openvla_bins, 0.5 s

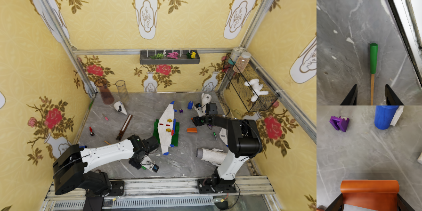R 292 105 959, -21 11 97, 93 -28 23, 70. L -106 320 740, -7 60 80, -51 66 -55, 39. Camera 849, 0 -64 -77

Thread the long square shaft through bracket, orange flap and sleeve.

128 127 127 129 128 128 181 127 128 128 128 128 129 109
